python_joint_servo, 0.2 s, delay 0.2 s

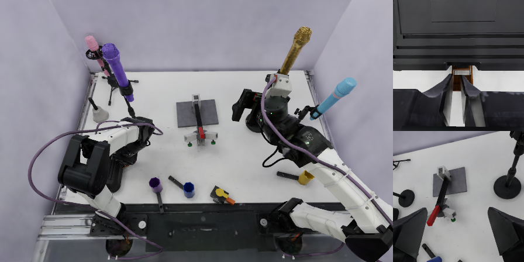R joints 37 61 69 -34 25 31, 289 -149 335, 91 16 -37, 4 -95 -31, 92. L joints -18 96 55 -65 -39 -113, 238 313 56, -1 66 -75, 100 -1 -2, 14. Camera -157 12 948, 51 1 -86, -1 -100 -1
right.servo_j([0.652, 1.062, 1.210, -0.591, 0.442, 0.546])
right.gripper.move(0.092)
left.servo_j([-0.323, 1.683, 0.954, -1.126, -0.674, -1.977])
left.gripper.move(0.014)

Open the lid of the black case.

left.servo_j([-0.284, 1.686, 0.912, -1.021, -0.677, -1.919])
